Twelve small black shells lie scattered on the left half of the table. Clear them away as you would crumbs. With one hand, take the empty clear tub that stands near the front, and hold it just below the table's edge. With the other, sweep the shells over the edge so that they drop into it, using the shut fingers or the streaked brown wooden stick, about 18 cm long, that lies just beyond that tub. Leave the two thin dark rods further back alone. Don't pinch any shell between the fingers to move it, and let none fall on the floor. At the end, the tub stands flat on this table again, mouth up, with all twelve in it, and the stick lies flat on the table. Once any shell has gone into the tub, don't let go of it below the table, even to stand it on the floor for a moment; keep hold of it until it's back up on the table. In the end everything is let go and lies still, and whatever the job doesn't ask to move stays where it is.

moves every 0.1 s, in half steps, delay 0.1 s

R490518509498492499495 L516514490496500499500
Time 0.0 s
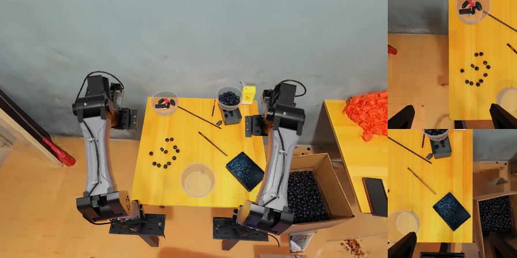C557 R558670361503589545600499497092 L436672369504589545600497496092

R477536516496484499495 L534530481491500498500
R465556525493474498487 L550546469485500498488
R461562533495468497490 L558546462487498497488
R460562539497466497494 L556542459489496497493
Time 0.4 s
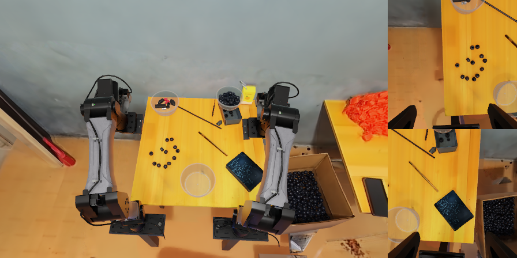C557 R554677362499591540600499504081 L442679367507593537600495493084

R472542534501474498500 L536526470493494498500
R468542537501474498490 L534526473493492498491
R464546538501470498490 L540534471491492498491
R454558539498466499494 L554546461487494497495
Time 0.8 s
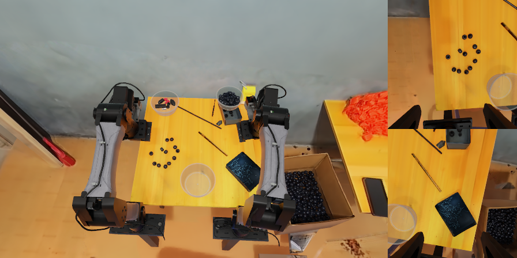C557 R550685366496593537599497516071 L450685362509595531599493493074

R465548532498472499500 L540532469491492498500
R463548532498472500490 L538530472491492498491
R461550535500470500490 L540534469491492498491
R454562537496464501494 L552546462489494497495
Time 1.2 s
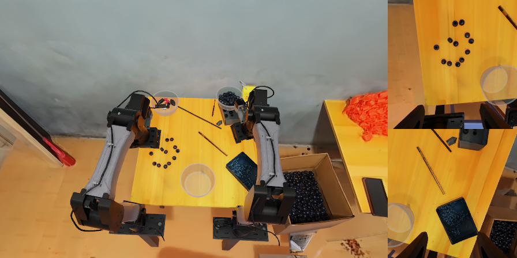C557 R545695371493594533595496531059 L459693356511597522599491492064

R460550529497470503500 L538534470491492498500
R458550529499470502490 L538532472491490498491
R456552530499468502490 L542534471491490496491
R449562534497464503494 L552548462487494497495
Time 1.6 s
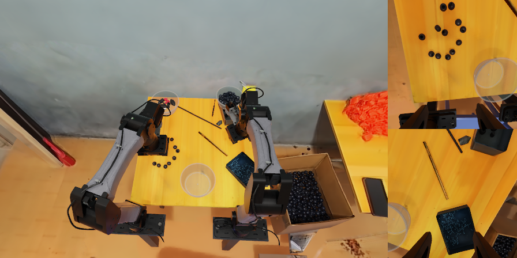C557 R540704375490595529590496543049 L467700351512598515599489493055

R457552527497470503500 L538538470489494497500
R457554525497470503490 L543538473488492495491
R453554526497468503490 L548542471486492495491
R448566530493464504494 L560556462480496495500
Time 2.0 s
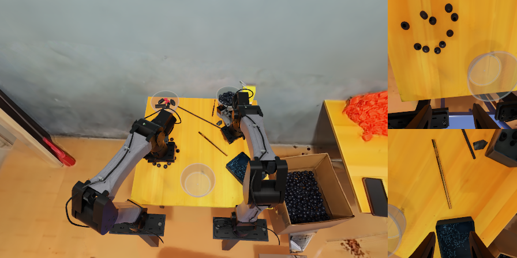C557 R535711378488596525584497554041 L473706347512599511599488494049

R456558522493470504500 L548546469483494496500
R465556515495476503495 L537548476484492496500
R470548512499480504495 L528546480488492495500
R471552507499482504500 L526550479489496497500
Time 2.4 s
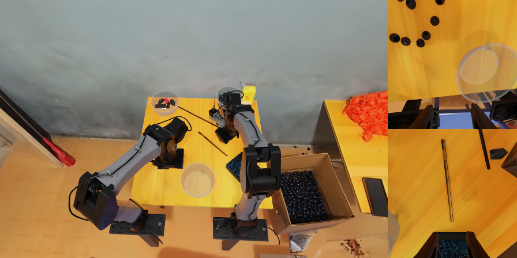C557 R531720382486597520577498564035 L480713343513599504599487495046

R472552505497484505500 L522546482489496497500
R474544505497486505500 L521538484491498496500
R478532504498488507500 L515528488493496498500
R480528501498490507500 L511524487493498498495
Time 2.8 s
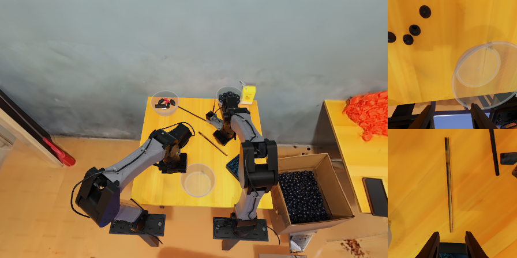C557 R529727384485597519574498568034 L483720342515599501599485496046

R483528496497492505500 L507522488494498500495
R484528494495494505500 L503524489494498500500
R483530492495494505500 L503526487494498501500
R483530492495494505500 L501526487494500501500
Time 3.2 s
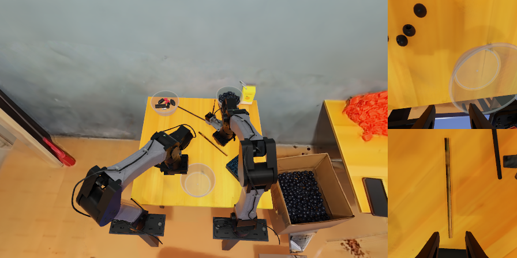C557 R529730384485597519573498568034 L484723342515599502599485496042

R483528492495494505500 L501522487492500502500
R484520494495494505500 L499516488494500501500
R484514494495494505500 L499510488494500501500
R483512492495494505500 L498508486494500501500
